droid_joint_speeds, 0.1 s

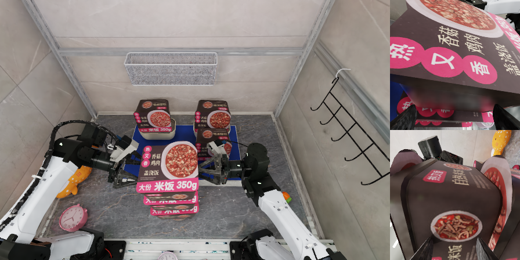R joints 16 57 38 16 -78 83, 184 -84 314, -7 100 0, 5 0 -100, 49. L joints -13 72 76 -76 67 52, 181 104 319, -8 -92 -37, -95 -4 31, 83. Camera -110 -73 875, 64 1 -77, 1 -100 0

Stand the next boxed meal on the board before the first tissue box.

[-0.02, 0.06, 0.32, -0.12, 0.00, -0.10, 0.50, 0.05, 0.06, 0.35, -0.12, 0.04, 0.07, 0.11]
